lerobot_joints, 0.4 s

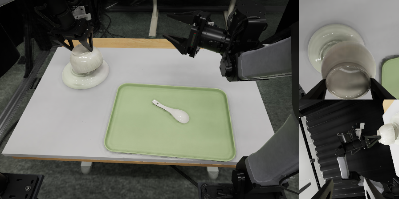R joints 5 87 40 54 -61 110, 354 -124 257, 39 92 6, -23 16 -96, 51. L joints -16 125 119 -76 8 -5, 433 171 126, 9 -15 -98, -21 -97 13, 71. Camera -142 -105 562, 63 5 -78, 5 -100 -3
{"right_j1.pos": 5.4, "right_j2.pos": 87.4, "right_j3.pos": 39.5, "right_j4.pos": 54.0, "right_j5.pos": -61.3, "right_j6.pos": 110.3, "right_grip.pos": 55, "left_j1.pos": -15.6, "left_j2.pos": 125.0, "left_j3.pos": 119.5, "left_j4.pos": -76.4, "left_j5.pos": 7.5, "left_j6.pos": -4.6, "left_grip.pos": 77}

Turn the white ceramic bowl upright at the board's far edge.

{"right_j1.pos": 10.7, "right_j2.pos": 87.9, "right_j3.pos": 40.4, "right_j4.pos": 53.0, "right_j5.pos": -56.0, "right_j6.pos": 109.4, "right_grip.pos": 55, "left_j1.pos": -14.0, "left_j2.pos": 109.1, "left_j3.pos": 100.1, "left_j4.pos": -61.1, "left_j5.pos": 35.3, "left_j6.pos": -17.8, "left_grip.pos": 32}
